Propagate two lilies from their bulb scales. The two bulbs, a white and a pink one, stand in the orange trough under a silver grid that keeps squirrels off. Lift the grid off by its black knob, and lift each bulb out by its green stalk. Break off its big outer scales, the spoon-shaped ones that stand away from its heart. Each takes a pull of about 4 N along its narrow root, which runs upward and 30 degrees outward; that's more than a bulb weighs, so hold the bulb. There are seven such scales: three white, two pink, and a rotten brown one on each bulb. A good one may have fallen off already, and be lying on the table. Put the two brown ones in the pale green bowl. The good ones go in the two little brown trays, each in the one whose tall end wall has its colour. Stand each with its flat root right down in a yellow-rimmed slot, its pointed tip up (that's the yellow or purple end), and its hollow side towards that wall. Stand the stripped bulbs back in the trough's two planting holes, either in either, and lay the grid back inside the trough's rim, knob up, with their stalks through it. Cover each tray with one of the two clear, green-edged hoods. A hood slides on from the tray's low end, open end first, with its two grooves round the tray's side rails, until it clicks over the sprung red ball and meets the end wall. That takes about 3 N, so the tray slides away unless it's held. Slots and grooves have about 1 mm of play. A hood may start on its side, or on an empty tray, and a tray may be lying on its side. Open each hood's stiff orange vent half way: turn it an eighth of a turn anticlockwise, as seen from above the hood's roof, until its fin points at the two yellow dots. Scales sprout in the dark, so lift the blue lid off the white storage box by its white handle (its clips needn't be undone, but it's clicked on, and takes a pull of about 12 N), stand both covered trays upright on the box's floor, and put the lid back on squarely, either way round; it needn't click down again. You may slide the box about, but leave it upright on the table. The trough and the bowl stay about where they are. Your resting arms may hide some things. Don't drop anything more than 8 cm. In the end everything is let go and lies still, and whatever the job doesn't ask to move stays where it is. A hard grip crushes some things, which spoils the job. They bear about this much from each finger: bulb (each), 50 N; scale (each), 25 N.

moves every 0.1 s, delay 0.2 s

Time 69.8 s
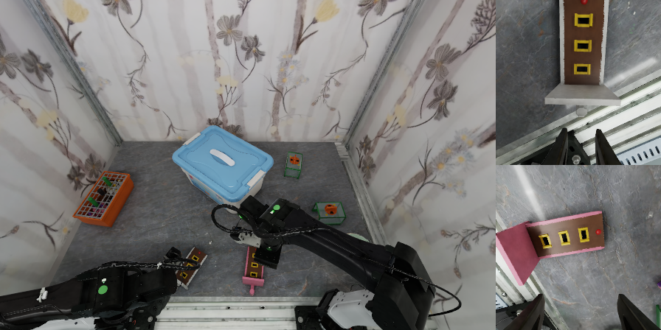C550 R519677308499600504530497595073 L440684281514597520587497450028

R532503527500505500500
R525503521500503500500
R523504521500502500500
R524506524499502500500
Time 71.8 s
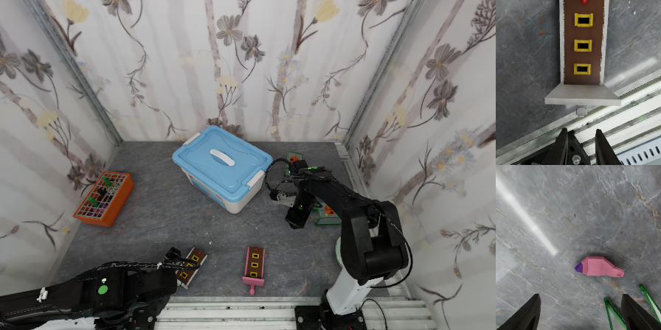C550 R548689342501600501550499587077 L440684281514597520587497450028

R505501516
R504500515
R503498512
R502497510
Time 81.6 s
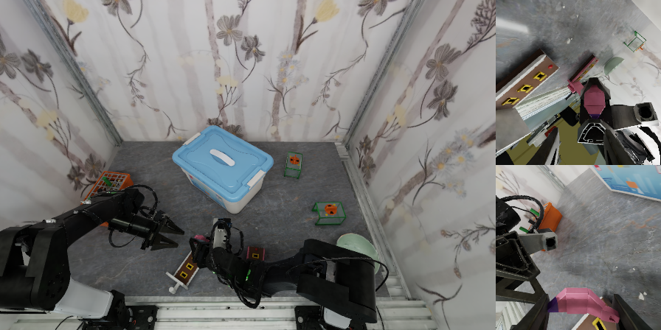C550 R462678317435538566569567529060 L449672312588546487543433560044

R498485502502504510500 L513494502489497493500
R498487502502504509500 L513494502489497493500
R499489501502504508500 L511492502492497493500
R499489501502504507500 L509491502494498493500
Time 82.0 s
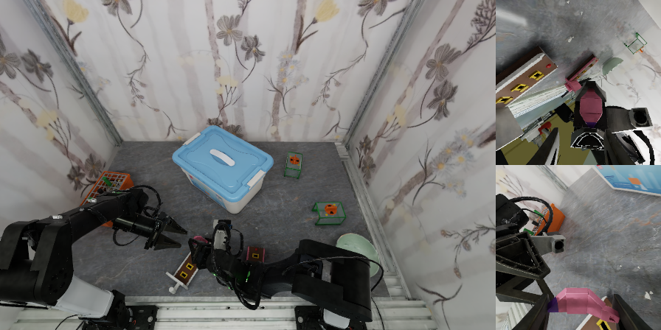C550 R461678316434536566566569529060 L451673312589544485542437566044

R500490501502503506500 L507491502495498493500
R500491502502502505500 L507491501495499493500
R500494502501501504500 L507490501496499494500
R499497501 L506490501497499494500
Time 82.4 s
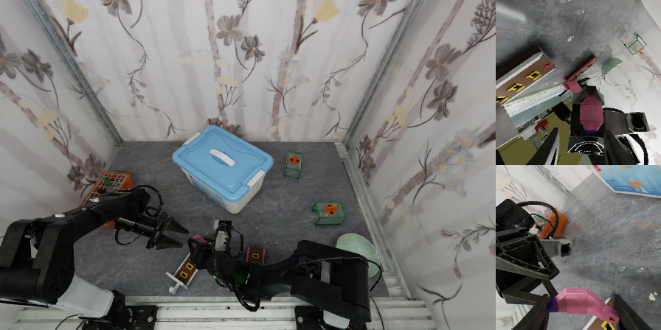C550 R461676317434532568564572528060 L452674312589543485541439568044

L505490501497499494500
L504492501498499496500
L502495500498499497500
L501497499
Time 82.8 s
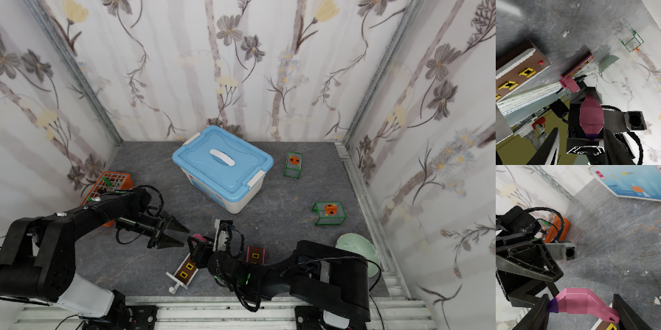C550 R461675317434530569562573528060 L454672313591539485538439569044

hold
hold
hold
hold
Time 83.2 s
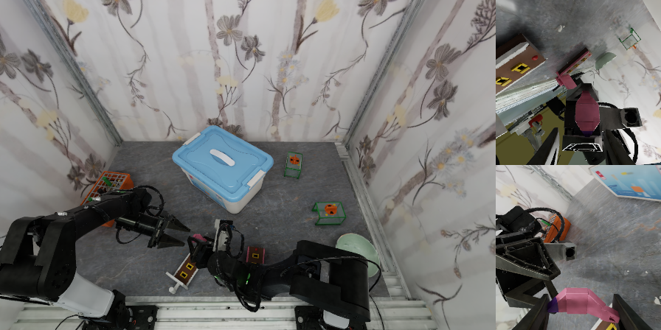C550 R461675317434530569562573528060 L454671312592536485536439571044

R500501500500500499508 L508500501502500501500
L514499502504501501500
L518499502506501501500
L515499503507500500500
L510503503504498500500
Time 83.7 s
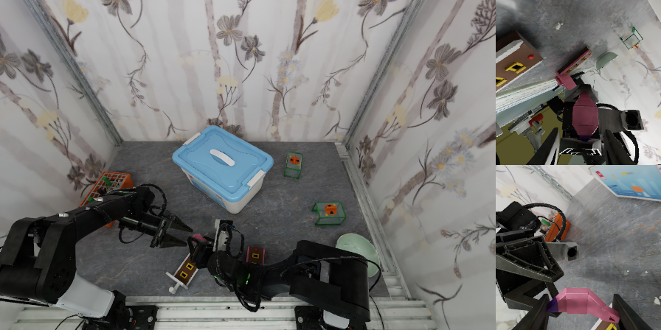C550 R461675317434530569562573528060 L458670312591537483538439569044

L507507504502498500500
L505509503500498501500
L505509502
L504508501500499500500
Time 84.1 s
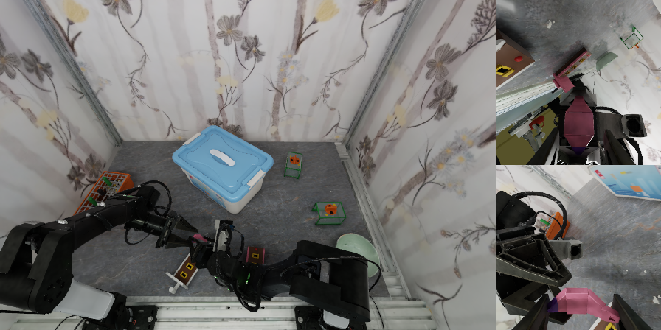C550 R461676317434530569562573528060 L460671312591538484537439570044

L504508500
L505507501
R499498500 L504506500502500500495
R499498500 L503505501502500500495
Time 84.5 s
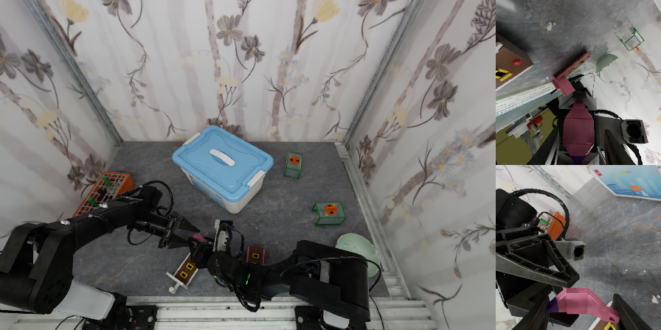C550 R461676317434531569563573528060 L462672313591538484537440571044

L501504501
R499498500 L500504501
R499498500 L500504500
L500504500
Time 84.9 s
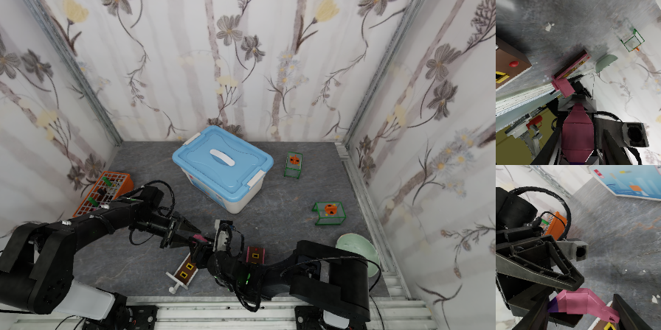C550 R461676317434531569563573528060 L462673313591538485537440571040

L500503500502500500495
R500498500 L500502500502500500495
R499498500 L500501500501500500495
hold
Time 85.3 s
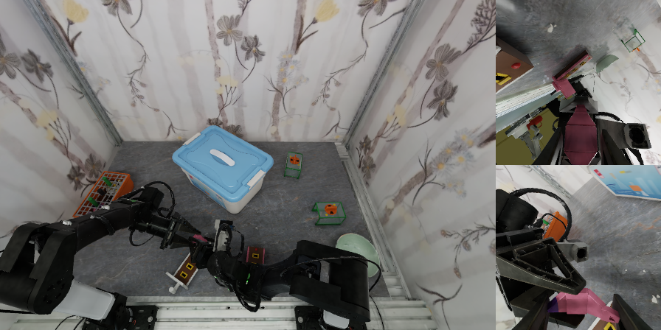C550 R461676317434531569563573528060 L462674312591538485537440571037

hold
hold
hold
hold
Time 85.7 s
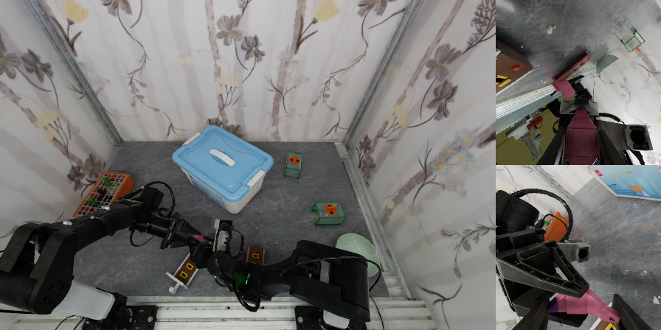C550 R461675317434530569562573528060 L462674312591538485537439570033

L500500500500500501495
L500500500500500501495
L500500500500500501495
hold
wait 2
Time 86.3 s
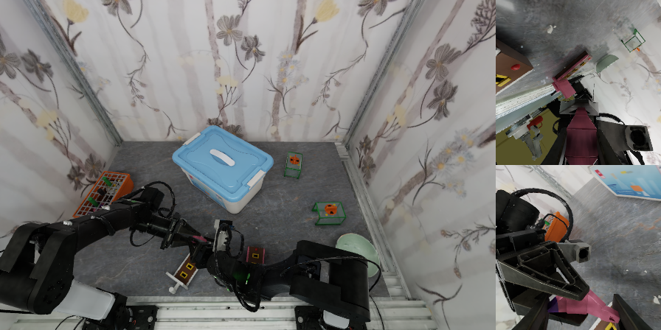C550 R461675317434530569562573528060 L463674312591538485537439571028

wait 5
R501500500500500500529
R501500500500500500529
R501500500500500500516
hold
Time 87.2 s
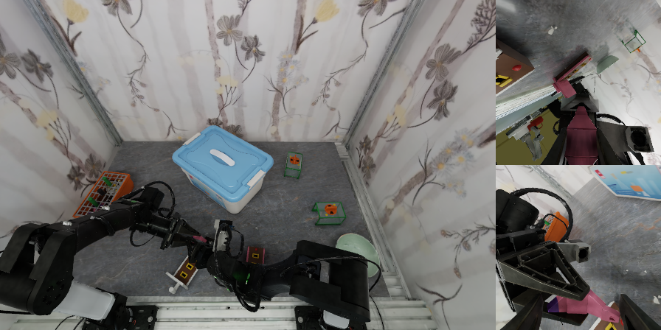C550 R461675317434530569563573528080 L462674312591539485537440570028

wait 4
R506489495500500502500
R511479490501500505500
R519479483501500504500
R524486479500500501500
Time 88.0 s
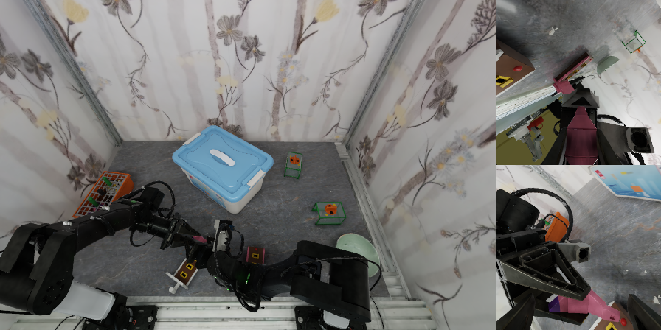C550 R461674316434530569562573528088 L462674312591539485538440570028

R531494494502502494500
R537498510503504487500
R535500517504504486500
R538502522505504483495 L504492503500502501500
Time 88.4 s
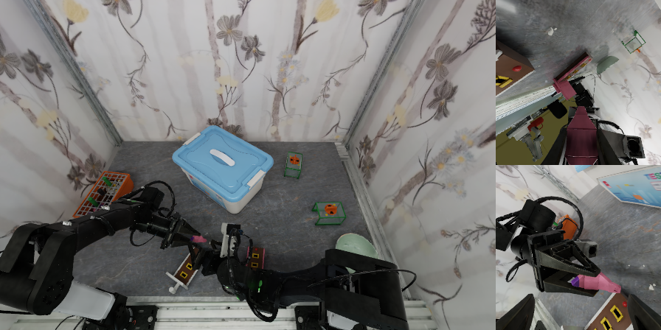C550 R467667311432527569560574531088 L462674313591539485538439570028

R539507521505503480495 L508484505500504503500
R540508521505502478493 L511479506500506505500
R541507518504501478493 L513476502499507509500
R542508515504500478493 L513475497497508513500
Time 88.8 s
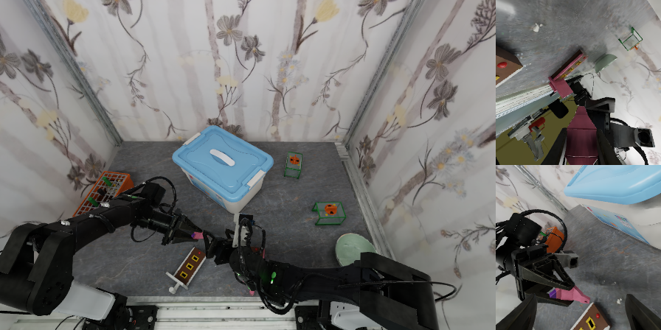C550 R479663320441529575570564531083 L464669315591539484539437567028

R543510513503500477493 L513474495495508515500
R545512510502499477493 L513476490495508517500
R546512507501499477493 L511481486495508518500
R547513505500499477493 L511484483494509520500
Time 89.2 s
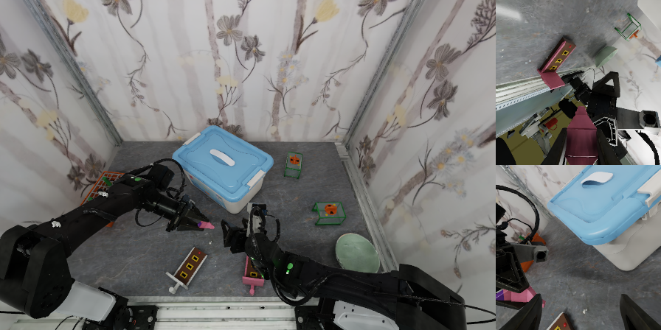C550 R492661327450533580581549531073 L471656318586546479549436559028

R546515503499498476493 L510490483496509521500
R546517502499498475493 L510496483497509521500
R543519500498498476493 L508502483498508521500
R543519499497497476493 L509509484500508521500
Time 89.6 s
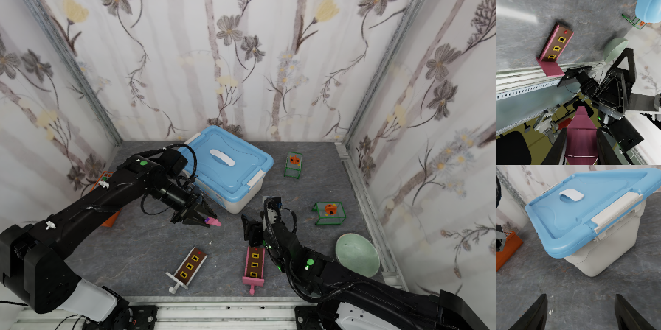C550 R507659331459538583590532530062 L477645314577557471563440550028

R543518499496497476493 L511514487502509521500
R539517499496497478493 L510517490503508519500
R538514498495496478493 L513518492505508519500
R538511498495496478494 L514518492507508519500
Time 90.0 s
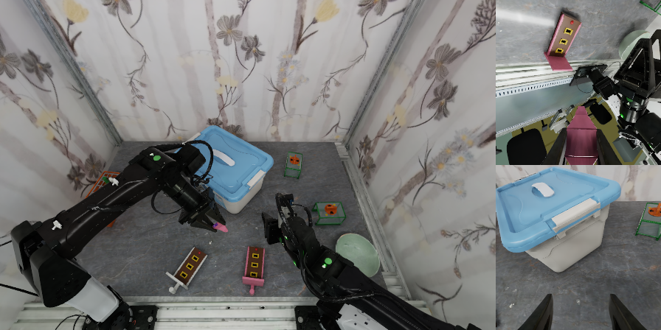C550 R522660334470544585596512527052 L483642309564568465576448539028

R534507498495496481500 L513517494507507517500
R533500498495495482500 L514521493509508517500
R534496497495494482500 L514525493510507517500
R532496497495494484500 L513526494509507517500
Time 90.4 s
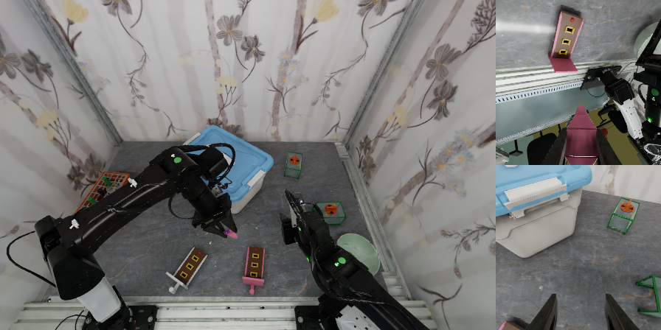C550 R536663334482552583596493525045 L490643305552578465585454525028

R529497493495493485500 L515533493510507517500
R526498491494493485500 L516539495511507517500
R523498490495493487500 L515541496511506517500
R517497491496493490500 L514545496510506516500
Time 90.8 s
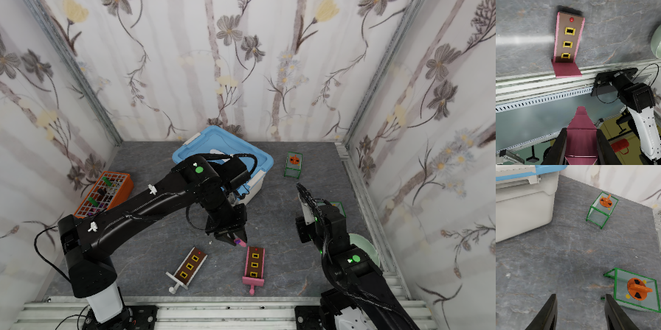C550 R549662335492558581594477526045 L496648301539586468592462511028

R512497491496494493500 L513548498511505514500
R509497492496494494500 L513551499511505514500
R505496494497495497500 L508545500509503512500
R500496496499496499500 L507548499509503513500
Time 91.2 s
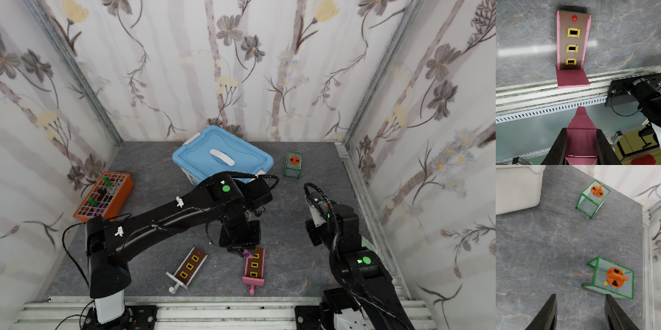C550 R557662333497562579590467529045 L502658296526592472596473499028

R497496497499496501500 L504550498510503513500
R496496499500497502500 L504551496510504513500
R496495500500498502500 L502544498508503511500
R496495500 L500540503506501510500
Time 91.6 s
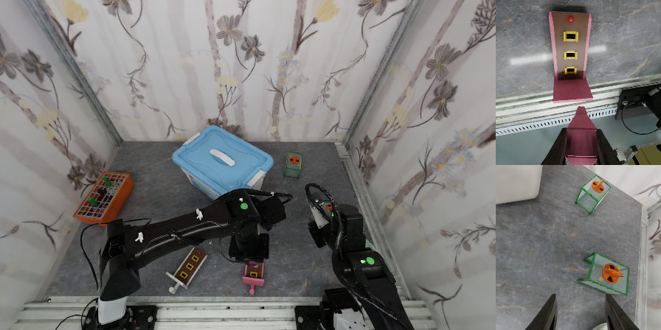C550 R558662331498563577588464532045 L505668293517596477598480492028

R497495500 L497536507505500510500
R498498500 L496536506504500510500
L495536505503500511500
L494533503502500510500
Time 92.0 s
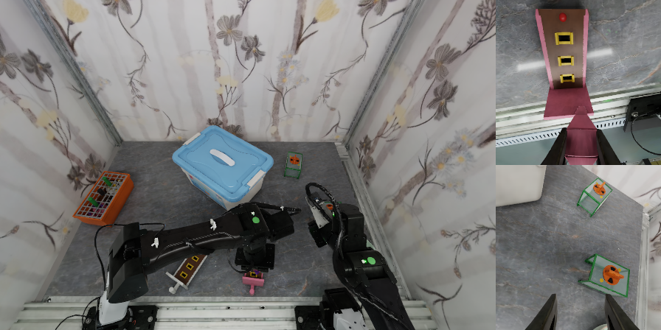C550 R557661331496563578588465533045 L508676292512597480598485487028

L493529503502500510500
L493526504502499509500
L493526504502499509500
L494526504502499509500
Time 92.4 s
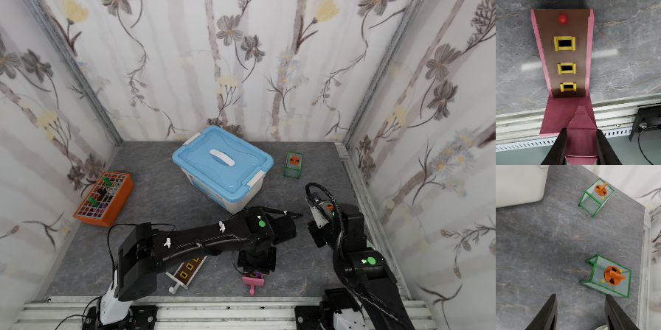C550 R557661331495563577587465534045 L508680291509598480598489487028

L494525504502499508500
L494522504502499508500
L494518505502500507500
L494516504502500506500
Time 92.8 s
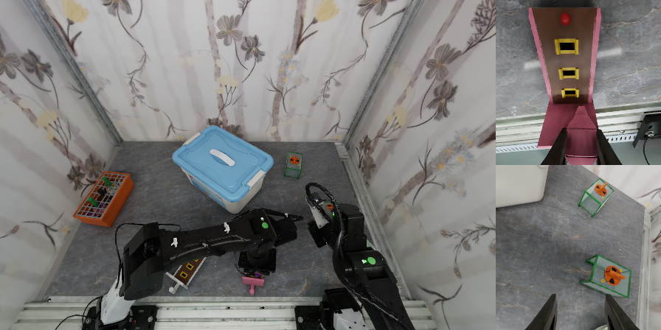C550 R557661331495563577587465534045 L508683291506598479599491487028

L494514504503500506500
L494514504503500506500
L494514504503500506500
L494512503502499505500
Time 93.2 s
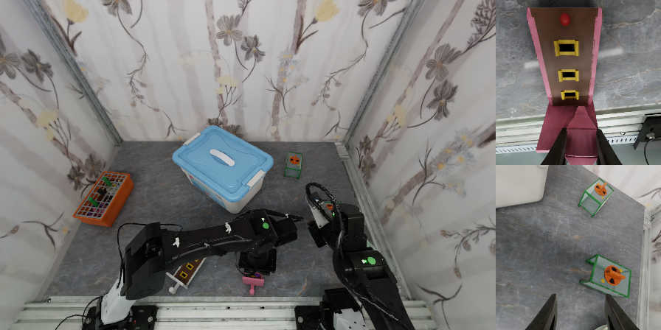C550 R557661331495563577588466533045 L508684291505598479599492487028

L495508502501499504500
L497503501
L497502500
L498502500
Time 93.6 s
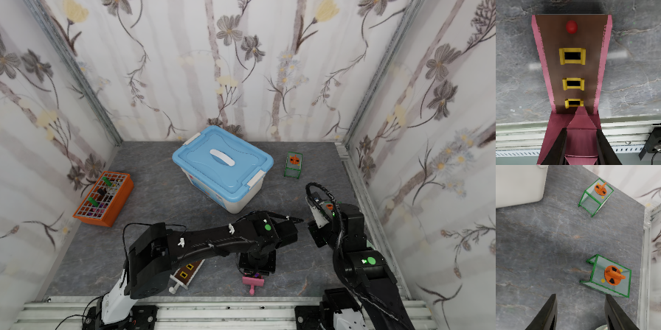C550 R557661331495563577588466533045 L507687292502598481599496487028

L498501499
L498501499
L498500499
hold
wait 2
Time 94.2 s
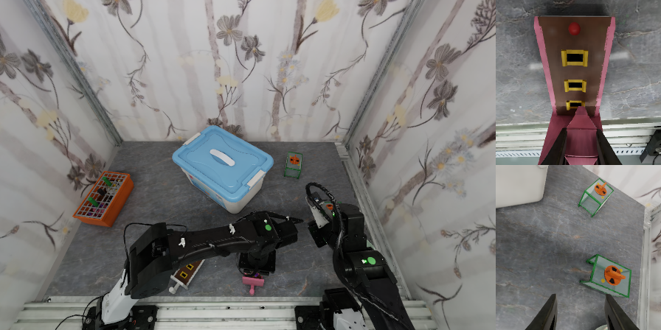C550 R557661331495563577588466533045 L507687293501598481599497488028

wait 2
L496500501
L493499502500499501500
L493500502
L497499502
L499500502500500500500
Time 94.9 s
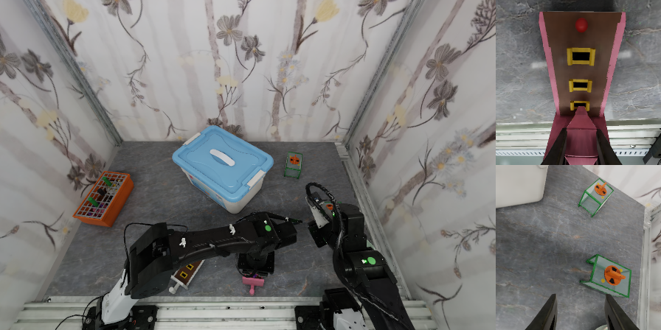C550 R557661331495563577588466533045 L505688292499598481599499488028

L500501502
L500503503
L500504502499500501500
L500505502
L501505502
L501502501
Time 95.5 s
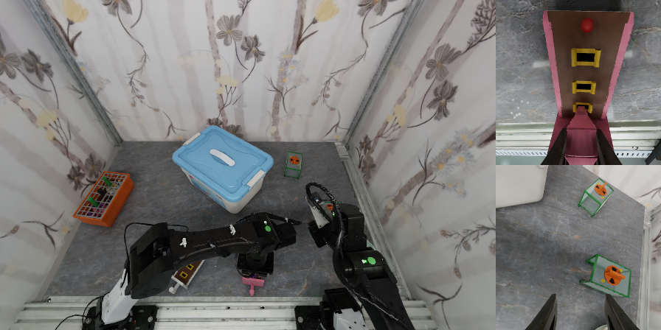C550 R557661331495563577588466533045 L505689292498598480599500488028

L502499499
L502498497500501499500
L502498496
L502498495500502499500
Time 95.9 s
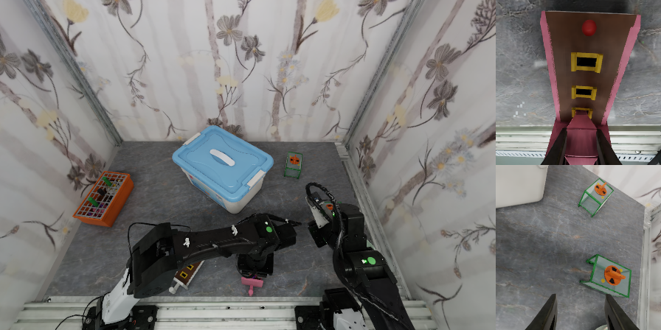C550 R557661331495563577588466533045 L505690292496598480599501488028

L502498493
L502499494
L502500495
L502501499496501500500
L501502502493500501500
L501503504489500502500
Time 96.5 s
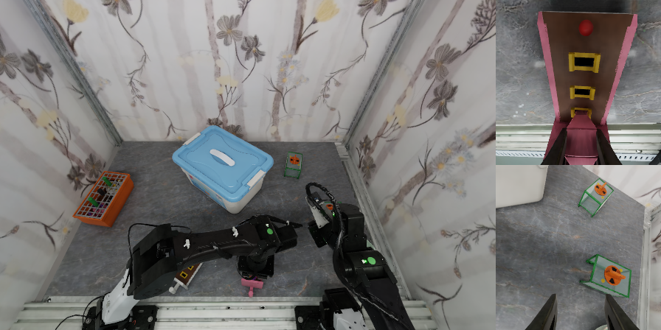C550 R557661331495563577588466533045 L505690291496598480599501486028

L502504505487500502500
L501503504489500501500
L501503502493501499500
L502502501497502499500
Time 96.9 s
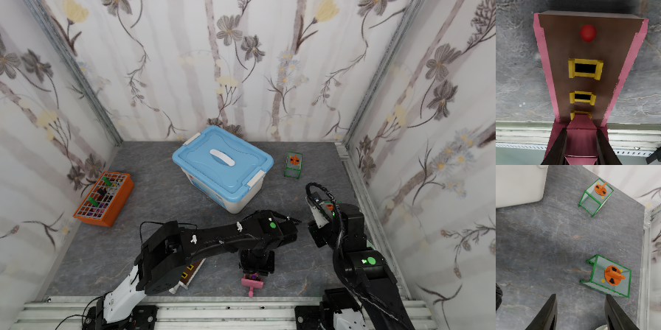C550 R557661331495563577588466533045 L505691291493595471599503488028

L502503501
L502503501
L502503501
L502503502
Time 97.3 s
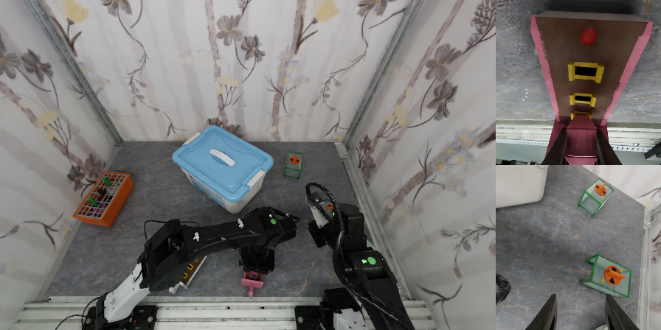C550 R557661331495563577588466533045 L505691292493594468599503487028

L501503501
L501503501
L502502501
L502503501
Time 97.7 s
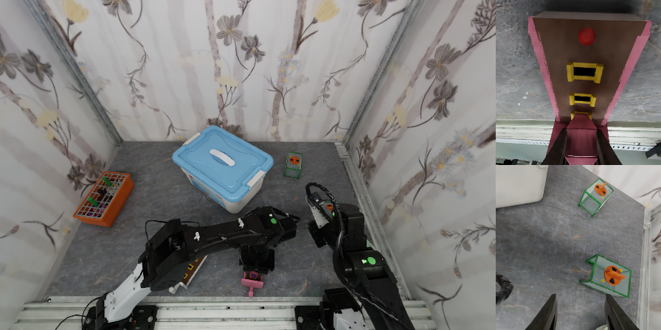C550 R557661331495563577588466533045 L505691292493594467599503486028

L501502501
L501502501
L502502501
L502502501500500499514
L502502501500500499514
L500500500500500499509
L498493499
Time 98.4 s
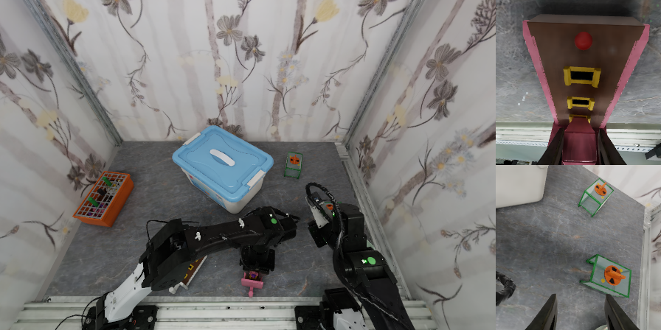C550 R557661331495563577588466533045 L506693292493594467599502486037

L497490499
L497489499
L499474500502499497500
L501458501503499494500
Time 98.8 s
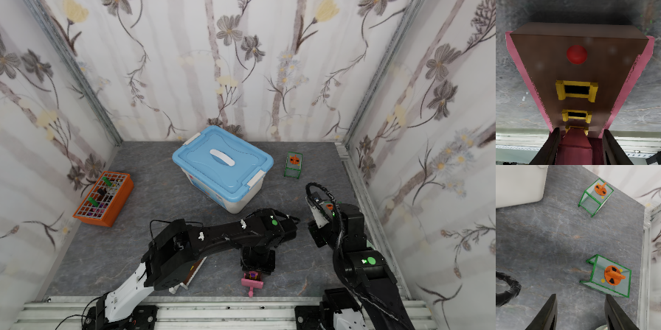C550 R557661331495563577588466533045 L506694292493594467599502486042

L500459502501499497500
L499466504500500501500
L497460505500499499500
L492453505501500498500
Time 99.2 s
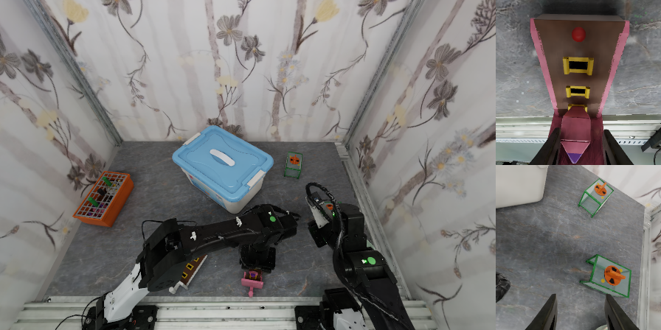C550 R557661331495563577588466533045 L507687293497595468599499486042

L480449503502500495495
L474439504504500489495
L464432503506500485494
L461433504507500482500
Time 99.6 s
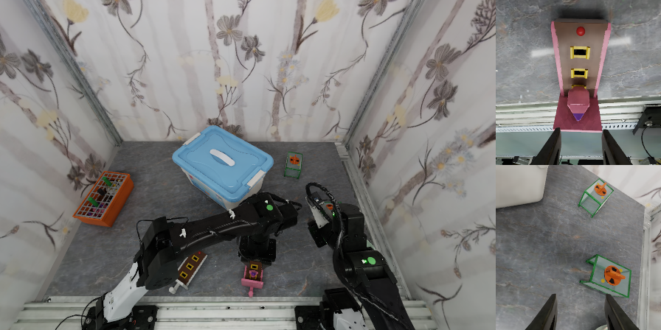C550 R557661331495563577588466533045 L505676295500595469599496487039

L458445512508501482500
L458457520509501483500
L465474529509501487500
L473486533509502490500
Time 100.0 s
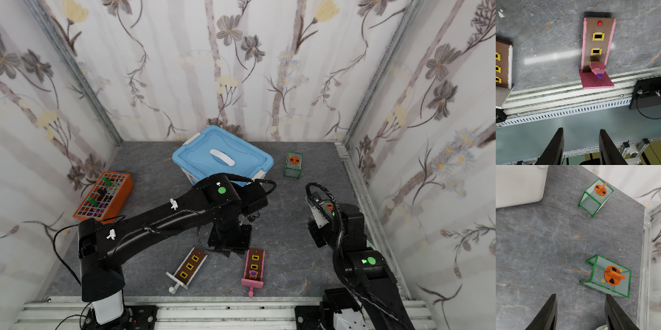C550 R557661331495563577588466533045 L490655297516596477597481488035

L479494534509503492500
L488498525507504494500
L488498527507504495500
L486498531508503496500
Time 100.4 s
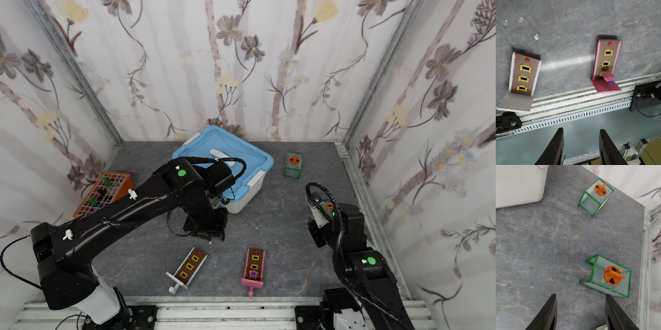C550 R557661331495563577588466533045 L478651307523596483596475489035

L481499536508502497500
L484499530507502497500
L483499529508503498500
L480500529508503499500
